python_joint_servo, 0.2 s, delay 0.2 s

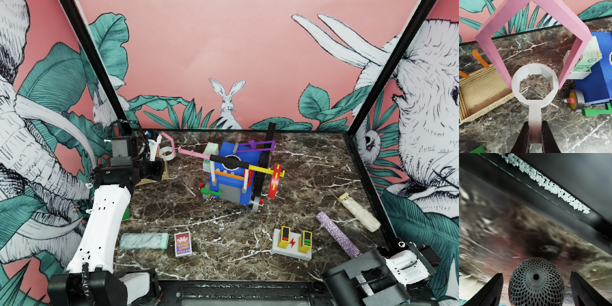R joints -70 57 23 -52 -20 79, 99 -407 27, 34 5 -94, -49 86 -14, 70. L joints 1 70 67 -41 15 13, 352 289 250, 71 -20 -68, -26 -97 2, 12. Camera -122 55 888, 63 0 -77, 0 -100 1
right.servo_j([-1.217, 0.991, 0.404, -0.911, -0.351, 1.372])
right.gripper.move(0.070)
left.servo_j([0.026, 1.218, 1.168, -0.715, 0.266, 0.230])
left.gripper.move(0.012)

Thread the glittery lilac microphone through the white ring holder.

left.servo_j([0.027, 1.221, 1.173, -0.702, 0.268, 0.240])
left.gripper.move(0.000)
